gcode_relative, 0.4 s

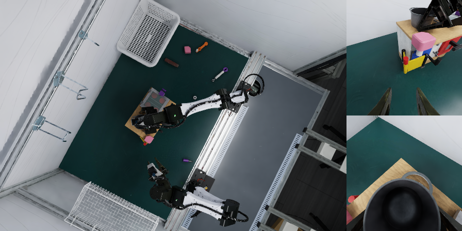R 434 98 209, 54 40 -74, 59 -80 0, 91. L 291 263 184, 77 -48 -43, -54 -84 -1, 40. Camera 286 43 1378, 2 -4 -100, -89 -46 0

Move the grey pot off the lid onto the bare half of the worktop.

T1 G91 G1 X-15.3 Y-12.8 Z12.6 A-0.5 B0.9 C-0.1 S92.0
T2 G91 G1 X0.0 Y0.0 Z0.0 A0.0 B0.0 C0.0 S40.4
